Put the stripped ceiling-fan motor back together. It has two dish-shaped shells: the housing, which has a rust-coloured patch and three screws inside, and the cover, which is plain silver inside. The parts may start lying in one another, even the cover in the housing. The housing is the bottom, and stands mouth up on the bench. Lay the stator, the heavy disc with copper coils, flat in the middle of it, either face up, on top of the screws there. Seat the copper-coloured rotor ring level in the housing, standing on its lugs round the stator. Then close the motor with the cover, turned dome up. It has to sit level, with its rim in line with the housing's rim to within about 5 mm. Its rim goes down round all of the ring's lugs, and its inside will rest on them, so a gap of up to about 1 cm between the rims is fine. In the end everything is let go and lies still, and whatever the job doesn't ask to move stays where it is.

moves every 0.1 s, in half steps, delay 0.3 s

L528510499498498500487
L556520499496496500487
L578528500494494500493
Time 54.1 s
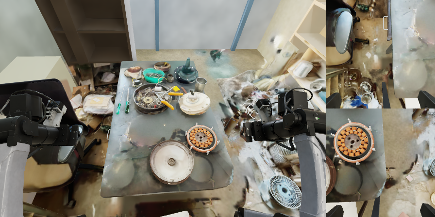C549 R589634335497590544600502502092 L412632331498588548600500504092

L552512498500490500500
L544506500504484500487
L548510500504482500487
L566518499502484500493
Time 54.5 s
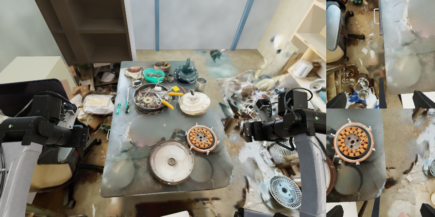C549 R589634335497590544600502502092 L423637331501591542600499499080

L548510500504486500500
L542512504504482500486
L548518506504482502487
L566528507500484502493
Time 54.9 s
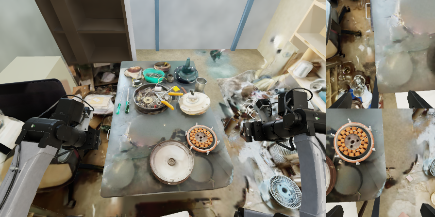C549 R589634335497590544600502502092 L433641330500592539600499501067

L548522508500486500500
L543528512500482500487
L550530510500482502487
L568538509498484502493
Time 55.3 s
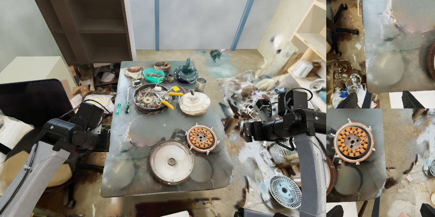C549 R589634335497590544600502502092 L442644329499592539600500503054

L552530510498488502500
L546532510498484502487
L550534508500484502487
L566542507498486502493
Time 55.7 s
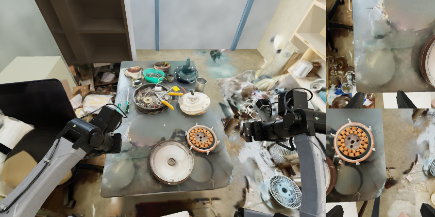C549 R589634335497590544600502502092 L453649329498594535600500506042

L550534508500488502500
L546536508500486502495
L550538508500486500495
L564550507498488502500
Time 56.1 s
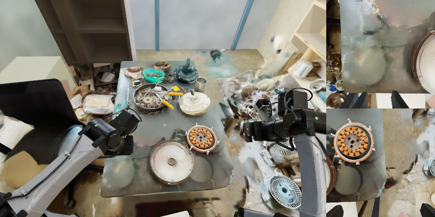C549 R589634335497590544600502502092 L463655329497595532600500509029

L546540506498490502500
L544544508500490502500
L544544508500488500500
L552556504498490502500
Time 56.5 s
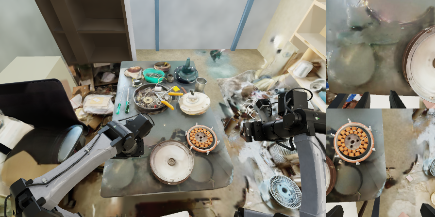C549 R589634335497590544600502502092 L472662329496596529599500512025

L542552504498490504500
L530550503498492502500
L518544503500492502500
L514544503498492502500
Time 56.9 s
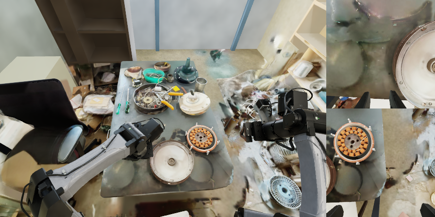C549 R589634335497590544600502502092 L479669329496596527599500515025

L514542501498494502500
L512536501
L510530498
L510528498
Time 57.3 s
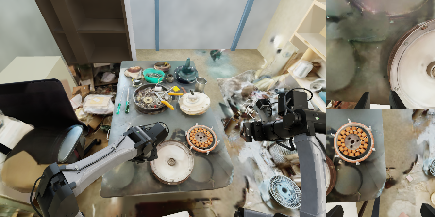C549 R589634335497590544600502502092 L483675330495597526598500518025

L508528496496496502500
L506530496496496504500
L506530494496496504500
L504524494
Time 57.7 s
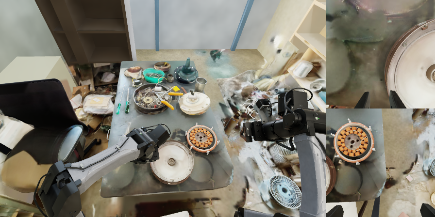C549 R589634335497590544600502502092 L484678330496596526598499519025

L502518492
L502514494
L500512494
L500512492
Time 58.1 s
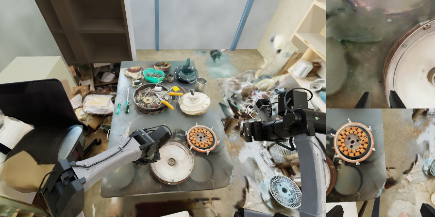C549 R589634335497590544600502502092 L485681331495597525598500520025

L500512492
L498510494
L496506496
L496504498
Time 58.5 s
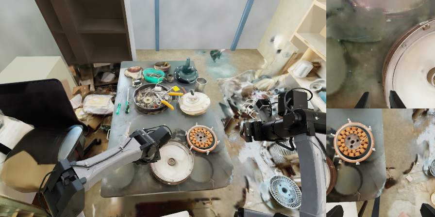C549 R589634335497590544600502502092 L485681331495597525598500520025

L496502498
hold
hold
hold
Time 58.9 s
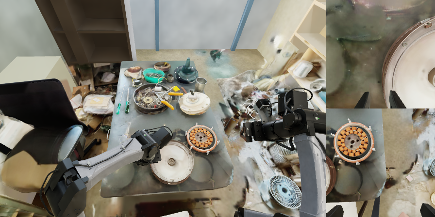C549 R589634335497590544600502502092 L486682330494597525598500521025

L504518498
L510532498
L512532499
L514530505
L512522509
L510520508504500496500
L510514508
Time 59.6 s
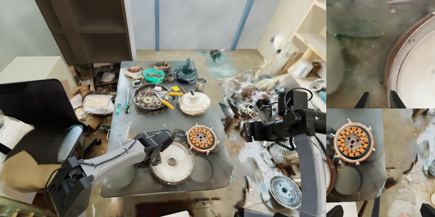C549 R589634335497590544600502502092 L485687328492597522598504520025

L510512508
L508512508
L506514506
L506516506
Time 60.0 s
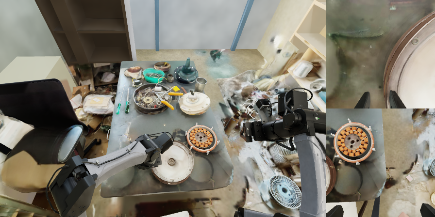C549 R589634335497590544600502502092 L486690329492597522598503520025

L508516506
L508508506
L508504506
L506504506
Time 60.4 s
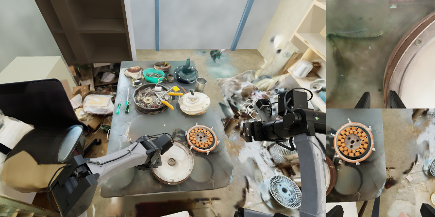C549 R589634335497590544600502502092 L486693329492597522598503520025

L506504504
L506504504
L504504504
L504504504
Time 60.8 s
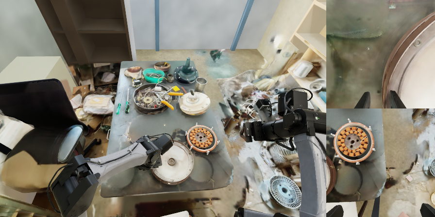C549 R589634335497590544600502502092 L486693329493597523598503520025

L502502502
hold
hold
hold
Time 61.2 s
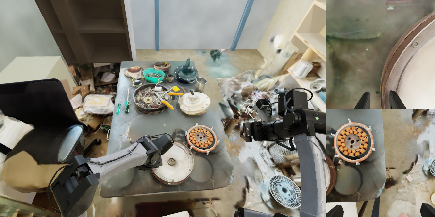C549 R589634335497590544600502502092 L487693329493597524598502520024

L500502500500500500475
L500502500500500500475
L492502498498500502492
L488504497
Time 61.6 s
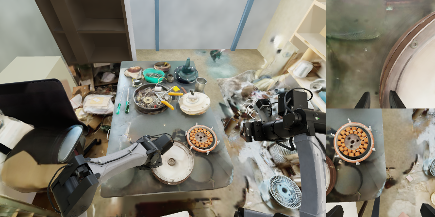C549 R589634335497590544600502502092 L487693330495597525598500520016

L488504495
L490502494
L490502494
L490502494
